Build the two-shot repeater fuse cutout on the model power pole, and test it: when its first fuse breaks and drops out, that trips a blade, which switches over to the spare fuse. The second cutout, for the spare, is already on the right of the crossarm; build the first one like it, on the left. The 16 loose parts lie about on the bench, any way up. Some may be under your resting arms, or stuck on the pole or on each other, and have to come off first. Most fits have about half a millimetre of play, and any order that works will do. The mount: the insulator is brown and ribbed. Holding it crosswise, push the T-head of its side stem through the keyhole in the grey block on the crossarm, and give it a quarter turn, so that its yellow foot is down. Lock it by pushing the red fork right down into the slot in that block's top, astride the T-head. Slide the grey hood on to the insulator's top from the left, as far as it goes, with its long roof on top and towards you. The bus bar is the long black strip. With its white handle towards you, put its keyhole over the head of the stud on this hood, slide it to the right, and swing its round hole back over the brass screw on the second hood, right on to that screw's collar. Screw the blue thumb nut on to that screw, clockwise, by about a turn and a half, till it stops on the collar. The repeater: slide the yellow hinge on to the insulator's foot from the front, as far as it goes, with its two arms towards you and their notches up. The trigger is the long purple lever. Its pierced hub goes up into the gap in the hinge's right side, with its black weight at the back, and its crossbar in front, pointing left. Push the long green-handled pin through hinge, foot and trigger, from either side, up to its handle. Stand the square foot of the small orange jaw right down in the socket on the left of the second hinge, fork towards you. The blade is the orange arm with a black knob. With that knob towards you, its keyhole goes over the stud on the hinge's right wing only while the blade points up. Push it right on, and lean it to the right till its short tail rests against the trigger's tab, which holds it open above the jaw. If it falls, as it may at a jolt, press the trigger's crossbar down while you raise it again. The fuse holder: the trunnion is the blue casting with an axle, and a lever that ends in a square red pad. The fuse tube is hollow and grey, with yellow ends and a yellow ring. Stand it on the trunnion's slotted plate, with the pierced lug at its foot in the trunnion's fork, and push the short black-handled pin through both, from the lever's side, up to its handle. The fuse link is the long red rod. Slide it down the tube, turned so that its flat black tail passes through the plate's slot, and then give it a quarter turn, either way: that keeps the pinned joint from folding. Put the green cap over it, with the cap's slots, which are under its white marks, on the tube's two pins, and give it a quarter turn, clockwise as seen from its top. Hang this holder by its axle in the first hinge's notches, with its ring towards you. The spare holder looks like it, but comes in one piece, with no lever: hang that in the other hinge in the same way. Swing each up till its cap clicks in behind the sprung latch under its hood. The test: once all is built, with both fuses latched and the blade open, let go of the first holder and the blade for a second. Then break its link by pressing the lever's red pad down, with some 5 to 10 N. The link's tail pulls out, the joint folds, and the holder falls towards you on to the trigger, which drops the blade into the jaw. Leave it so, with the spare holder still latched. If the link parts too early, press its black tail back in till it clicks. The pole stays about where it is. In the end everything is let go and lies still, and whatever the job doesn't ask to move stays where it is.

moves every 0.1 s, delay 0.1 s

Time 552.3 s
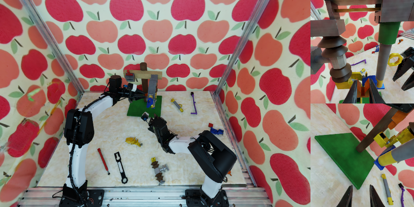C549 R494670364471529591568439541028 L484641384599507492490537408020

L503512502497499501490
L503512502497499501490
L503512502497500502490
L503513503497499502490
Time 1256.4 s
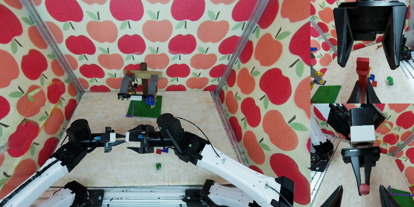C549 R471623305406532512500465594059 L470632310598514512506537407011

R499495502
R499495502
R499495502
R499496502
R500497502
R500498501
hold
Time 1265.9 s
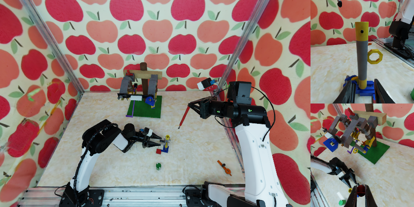C549 R537614340434548558574529560013 L505682329598500478478503402037

R525536497492517498490 L498504500
R521538501494517494490 L497504500
R516540504497517492490 L497504500
R513543506498516489490 L497504500
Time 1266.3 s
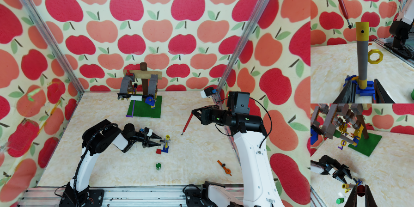C549 R543627340445555563583530546013 L505682329598500478478503402037

R509528506500512492490 L498504499
R504525510504512490490 L498504499
R500524512507511488490 L498505499
R496527510507511487490 L498505499
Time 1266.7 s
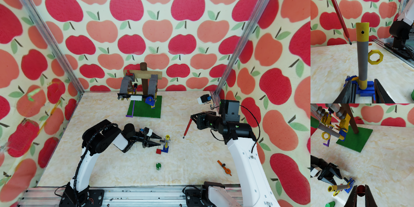C549 R542639341456560566589522540013 L505681329598500478478503402037

R501518510507511490490 L498505499
R504511511509512491490 L498506499
R504508509509511493490 L498506499
R501507506509510494490 L498505499
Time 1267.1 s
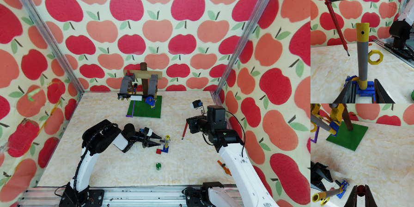C549 R539646342466561572593511535013 L505681329598500478478503402037

R502505506508509495490 L498505499
R502503505508508496490 L498505499
R502502505507508496490 L498505499
R502502504507507497490 L498505499
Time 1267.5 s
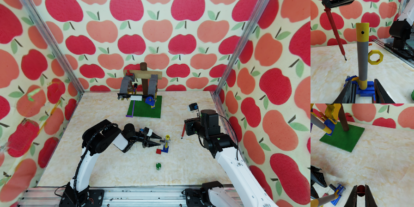C549 R538650343471558576595505532013 L505681329598500479479503402037

R502502503506507497490 L498505499
R503502503506507497490 L498505498
R503499502505506498490 L498503498
R504497502504505499490 L499502499
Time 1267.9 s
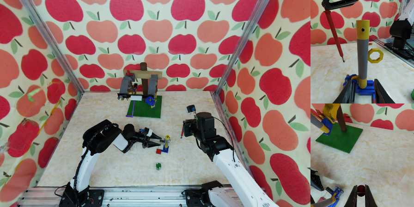C549 R537652343475556579595501530013 L505683328598500479479502402037

R505496502503504500490
R504496501502503500490
R504497500502503500490
R504498500502503500490
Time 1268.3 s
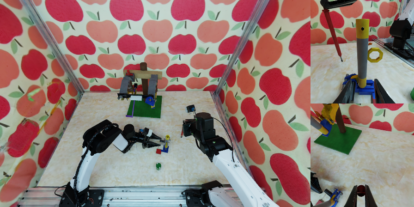C549 R537651344476555580596501529013 L505683328598500479479502402037

R504498500502503500490
R504498500501503500490
R504499499501503500490
R504498499501503500490
R504498499501503500490
R504499499501503500490
R504498499501503500490
R504499499501503500490
R504498499501503500490 L507500499
R504499499501503500490 L513500498
R504498499501503500490 L518499498
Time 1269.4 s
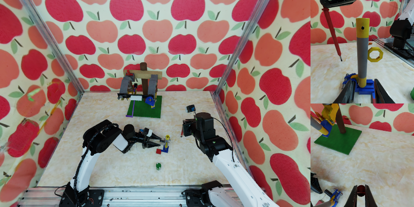C549 R537651344475555580596501529013 L505683328598500479479501402037

R504499499501503500490 L520498498501499499500
R504499499501503500490 L518497500
R504499499501503500490 L514499502
R504498499501503500490 L512498503
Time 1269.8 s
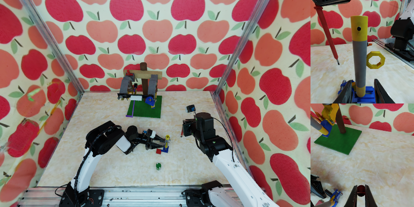C549 R537651344475555580596501529013 L510683327598499479479503402037

R504499499501503500490 L511498503
R504499499 L511499502
R503500499 L512499501
R503500499 L511500501
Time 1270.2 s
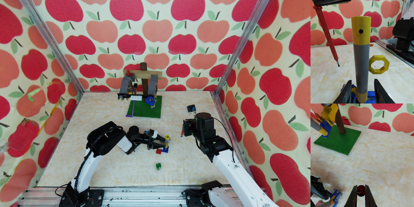C549 R537650344476555580596500528013 L513683327598499480480503402037

R503500499 L509500501
R503500499 L506499502
R503500499 L504499502
R503500499 L504499502
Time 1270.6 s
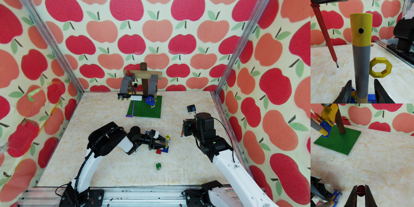C549 R537650344476555580596500528013 L514683326598499480480503402037

R502500499 L504498502
L504498502
L504498502
L504498502
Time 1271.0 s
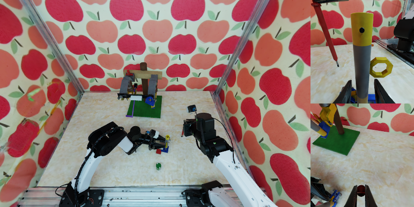C549 R538650344478554581596500527013 L514683327598499481481502402037

L504498502
L503499501
hold
hold
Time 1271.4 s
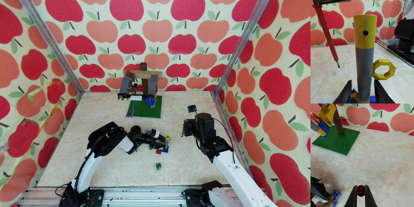C549 R538650344478554581596500526013 L515683327598499480480502402037

hold
hold
R494488499499493498490
R489476498498485496490
R484463496498479494490
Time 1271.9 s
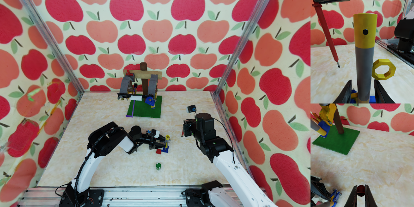C549 R537649343476556580596499530013 L515683327598500480480502402037

R480456494499474494490
R480461487497473494490
R480468482495472494490
R479471478495471494490
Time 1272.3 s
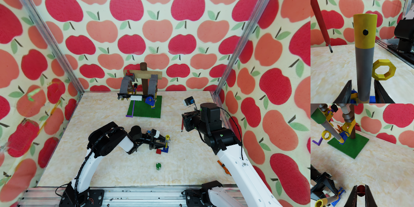C549 R532633343461555574586493550013 L515683327598500480480502402037

R479473475495470495490
R479475473496470497490
R479476472496470498490
R478478471496470500490
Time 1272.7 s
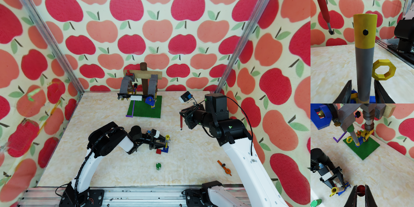C549 R527622338446557562571490570013 L515683327598500480480502402037

R478478471496469501490
R478480471496470504490
R478481471496470505490
R478483472495470507490
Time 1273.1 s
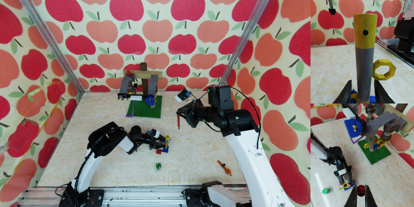C549 R522615332432557546550490586013 L515683327598500480480502402037

R478482473495470509490
R479483475496472511490
R480483475496473513490
R486490479496481511490
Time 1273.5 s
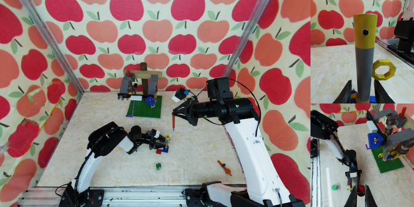C549 R516611328420553527528494596013 L515683327598500480480502402037

R491496484497487509490
R496502488497493506490
R498505491496495505490
R499505492497496505490
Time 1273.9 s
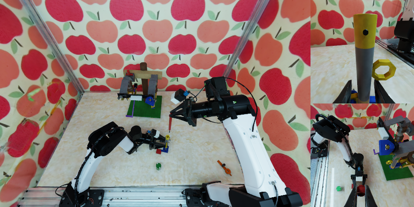C549 R514611326416551520520495598013 L515683327598500480480502402037

R499503493498497505490
R499500494499497505490
R499496494499497504490
R499495495499497504490
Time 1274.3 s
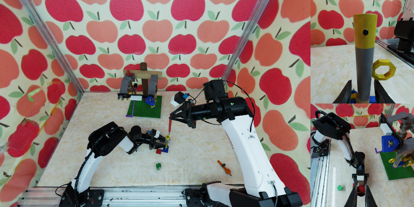C549 R514614326416551518519496598013 L515683327598500480480502402037

R499495494498498504490
R499495494498498504490
R499495495498498504490
R499495494498498504490
R499495494498498504490
R499495494498498504490
R499495494498498504490
R499495494498498504490
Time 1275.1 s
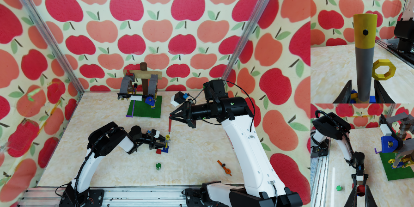C549 R514614326416550518519496598013 L515683327598500480480502402037

R499496494498498504490
R499497495498498503490
R499499496
R500500497
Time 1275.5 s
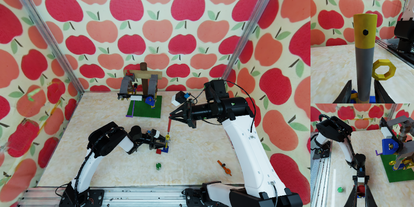C549 R514613325414548517518497598013 L515683327598500480480502402037

R500500497
R500501498
R500501498
R500501498
R500500498
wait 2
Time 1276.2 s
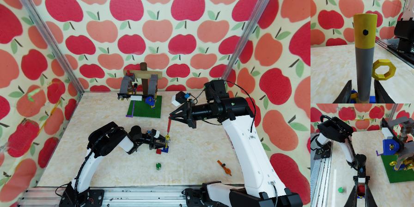C549 R514613325414548517517497598013 L515683327598500480480502402037

hold
hold
hold
hold
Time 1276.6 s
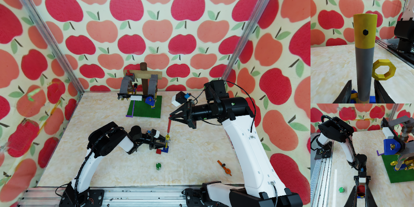C549 R514613324414548516517498599013 L515683327598500480480502402037

R499499501
R498498501
R498498501
R498498501
R498498501
R499498502
R499499502
R499499502
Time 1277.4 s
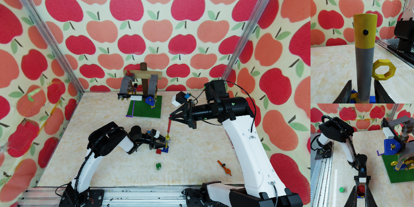C549 R514612324413548516517498599013 L515683327598500480480502402037

R499500502
R499500502
R499500502
R499500502
R499500502
R499500502
R499500502
R499500502
R500503502
R500506502
R501509502
R501510501
R501511500
R501510500
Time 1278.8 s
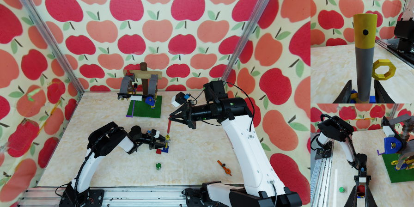C549 R514614325414548515517499599013 L515683327598500480480502402037

R501510500
R501507499
R501504499
R501502499
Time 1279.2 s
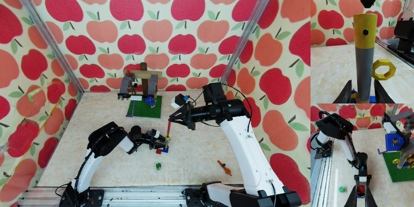C549 R514617325414548515517499599013 L515683327598500480480502402037

hold
R501502499
R501502499
R501502499
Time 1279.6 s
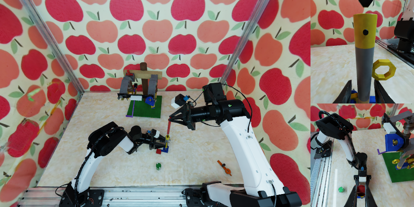C549 R514616325414548515517499599013 L515683327598500480480502402037

R501502499
R501502499
R501502499
hold
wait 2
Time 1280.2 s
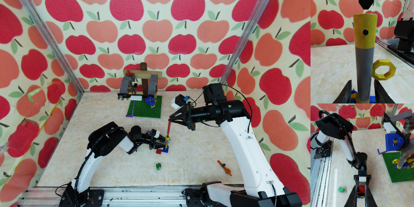C549 R514617325414548516517499599013 L515683327598500480480502402037

hold
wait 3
R500501500
R499502500
R498503500
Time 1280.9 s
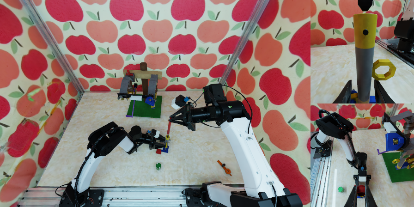C549 R514617325413548516517498599013 L515683327598500480480502402037

R498502500
R498502500499499499490
R499502500
R499503500
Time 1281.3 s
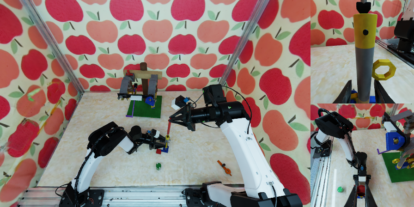C549 R514618325413547516517497599013 L515683327598500480480502402037

R499505500
R498507500
R498509500
R499510500
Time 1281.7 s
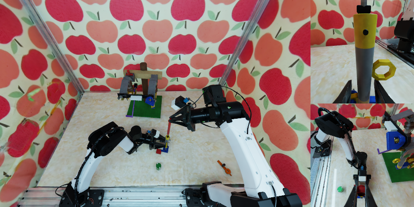C549 R514619325414548515517498599013 L515683327598500480480502402037

R499509501
R499508500
R498506500
R498506499
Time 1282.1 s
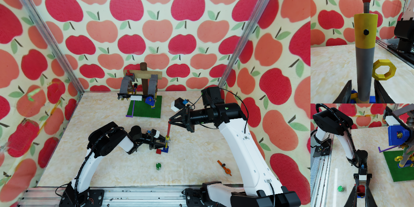C549 R514622325414548515517499599013 L515683327598500480480502402037

R498506500
R499507500
R499505500
R499502500
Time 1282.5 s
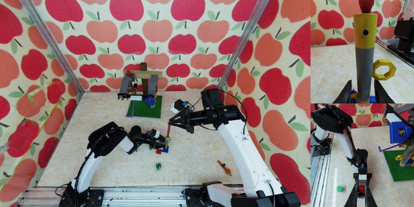C549 R514624325414548515517499599013 L515683327598500480480502402037

hold
hold
hold
R499507500
R499514500
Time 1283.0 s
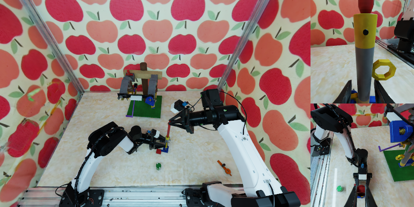C549 R514624325414548515517499599013 L515683327598500480480502402037

R499520500
R499521501
R499520501
R499520501
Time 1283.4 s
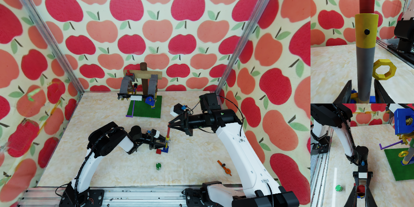C549 R514630325414548515517499599013 L515683327598500480480502402037

R499520501
R499521501
R499521501
R499521500
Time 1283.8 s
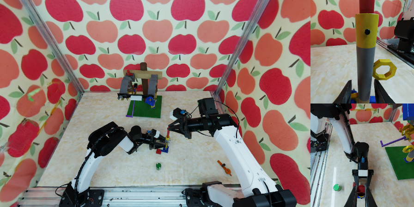C549 R514637325414548515517499599013 L515683327598500480480502402037

R499521500
R499521500
R499521501
R499521501
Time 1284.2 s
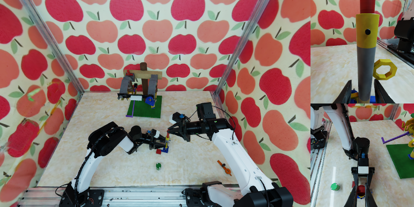C549 R514644325414548515516499599013 L515683327598500480480502402037

R499521501
R498520500
R498514501
R499513501
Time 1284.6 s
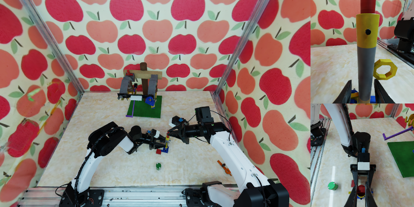C549 R514651325414548515516498599013 L515683327598500480480502402037

R498511501
R498511500
R498510500
R498511501
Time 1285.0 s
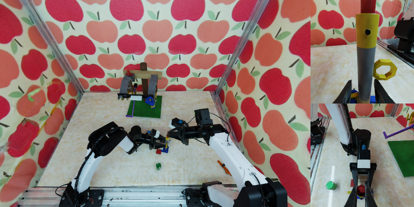C549 R514653325414548516516497599013 L515683327598500480480502402037

R499510500
R499510500
R498511500
R498511501
